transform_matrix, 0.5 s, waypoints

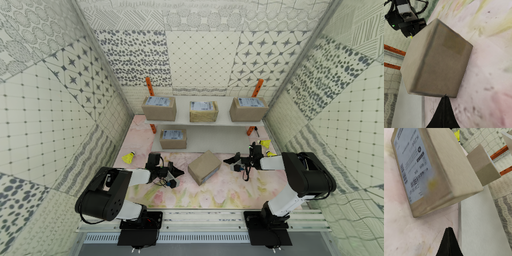R 290 -151 59, 20 92 -34, 72 10 69, 0. L 218 113 62, 9 -92 -38, -62 24 -74, 0. Camera -36 57 783, 63 0 -77, 0 -100 0
right matrix: -0.665 0.719 0.201 0.290 0.383 0.098 0.919 -0.151 0.641 0.688 -0.340 0.059; gripper: 0.000
left matrix: -0.776 -0.623 0.095 0.218 -0.306 0.242 -0.921 0.113 0.551 -0.744 -0.379 0.062; gripper: 0.000

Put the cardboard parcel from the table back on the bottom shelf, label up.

right matrix: -0.844 0.487 0.225 0.317 0.349 0.180 0.920 -0.124 0.407 0.855 -0.322 0.057
left matrix: -0.904 -0.419 0.086 0.197 -0.224 0.291 -0.930 0.088 0.364 -0.860 -0.356 0.057
